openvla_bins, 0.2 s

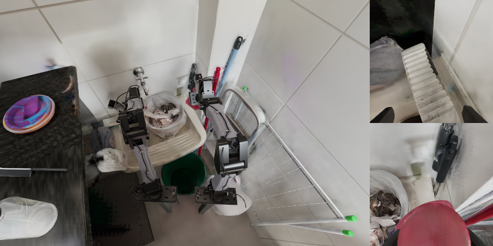R 65 -154 925, -18 -32 93, 97 -19 12, 62. L -395 -42 1023, -79 29 54, 3 -86 51, 73. Camera 939, 0 -53 -85

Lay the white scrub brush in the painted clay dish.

128 128 128 128 128 128 58 128 127 129 128 129 130 201
